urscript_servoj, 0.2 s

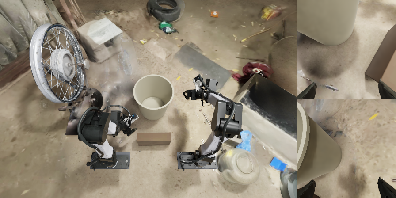R joints -11 107 58 -10 -28 -11, 431 -247 295, 55 39 -74, 26 -92 -29, 91. L joints -5 99 14 24 29 46, 247 150 200, 39 -51 -77, -83 -55 -6, 91. Camera -98 26 1213, 47 1 -88, 0 -100 -1
servoj([-0.1872, 1.8642, 1.0208, -0.1675, -0.4930, -0.1999]) # right
rq_move(3) # right
servoj([-0.0834, 1.7352, 0.2517, 0.4177, 0.5051, 0.7991]) # left
rq_move(2) # left

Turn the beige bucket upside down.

servoj([-0.2494, 1.9918, 0.8424, 0.1577, -0.7325, -0.4954]) # right
rq_move(0) # right
servoj([0.1289, 2.0606, 0.2273, 0.8199, 0.7565, 0.8765]) # left
rq_move(1) # left
